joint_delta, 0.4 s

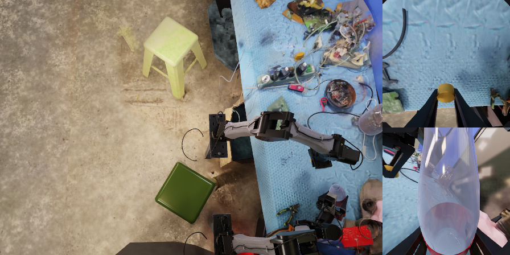R joints 6 126 54 65 -45 -40, 484 -53 92, 62 78 -8, 67 -48 56, 60. L joints -17 117 97 -61 3 -24, 405 97 83, 12 -9 -99, 10 -99 10, 30. Camera -133 -22 1290, 1 22 -97, 100 -2 0

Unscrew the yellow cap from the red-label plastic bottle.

R500500500500500500493 L502583531463475448493
